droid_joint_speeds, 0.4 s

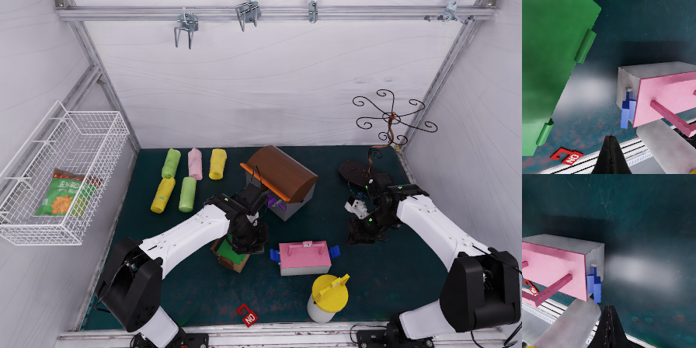R joints 7 85 64 -67 -22 3, 248 -209 116, 0 38 -92, 8 -92 -38, 0. L joints -39 91 69 -53 17 -44, 232 57 114, 1 -38 -93, 5 -92 38, 0. Camera -133 63 875, 65 -1 -76, -2 -100 0

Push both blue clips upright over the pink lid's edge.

[0.01, -0.01, -0.01, 0.02, 0.01, 0.01, 1.00, 0.00, 0.00, 0.00, 0.00, 0.00, 0.00, 1.00]
